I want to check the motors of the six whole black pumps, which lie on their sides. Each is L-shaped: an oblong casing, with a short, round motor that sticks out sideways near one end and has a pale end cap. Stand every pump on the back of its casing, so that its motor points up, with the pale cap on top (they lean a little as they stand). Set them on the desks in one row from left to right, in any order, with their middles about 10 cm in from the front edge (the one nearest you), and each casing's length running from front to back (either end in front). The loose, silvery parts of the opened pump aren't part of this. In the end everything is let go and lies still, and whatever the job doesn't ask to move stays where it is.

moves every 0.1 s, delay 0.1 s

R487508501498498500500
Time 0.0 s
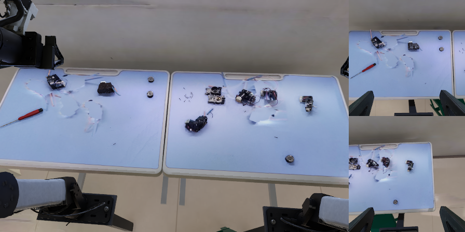C562 R598610331503590544599501490092 L423608346505588548600499491092

R474515502497496499500
R472517502497496499500
R472516500497497498500
R472515500498498497500
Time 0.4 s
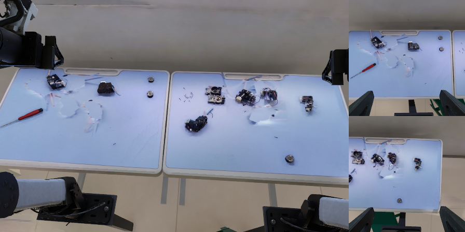C562 R590616332499592539600502498092 L423608346505588548600499491092

R473513499498498497500
R473515500498499497500
R471516501498499497500
R475515500498499498500
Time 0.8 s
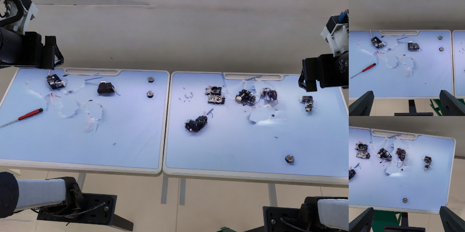C562 R579621333498594535600500505092 L423608346505588548600499491092

R475517501497499498500
R472520503496499497500
R475519503496499497500
R475520503496499497500
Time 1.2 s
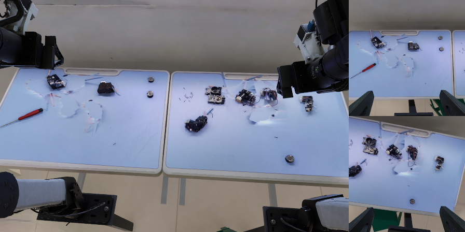C562 R568627333498595532599499511092 L423608346505588548600499491092

R473521503497498497500
R478517502497498498500
R477519502496498497500
R474520503496497497500
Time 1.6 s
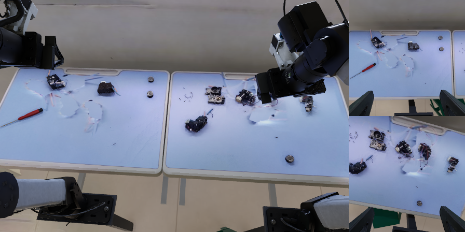C562 R559633334497596527599498516092 L423608346505588548600499491092

R478517503497498497500
R478518502496497497500
R475519503496497497500
R469522504496494497500
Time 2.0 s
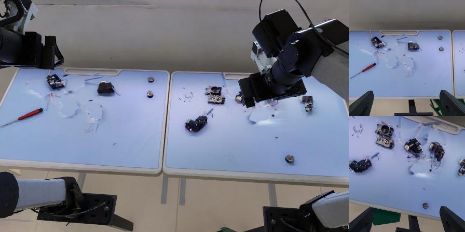C562 R551639334498598522598497522092 L423608346505588548600499491092

R467522505496494497500
R468518505496494497500
R468515507497494498500
R468513508498494499500
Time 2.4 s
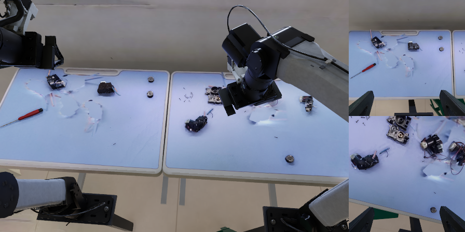C562 R541648334500599513595495531092 L423608346505588548600499491092

R468512508498493499500
R468512507497493500500
R469512506496492500500
R470512505496492500500
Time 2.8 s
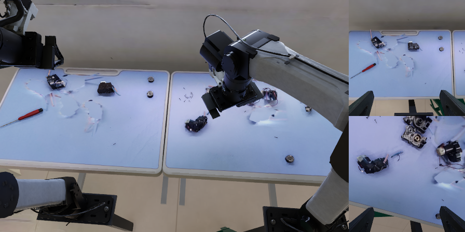C562 R532654336503600508592494538092 L423608346505588548600499491092

R471512504495491500500
R472511502495490500500
R473511502495489500500
R475511501495489500500
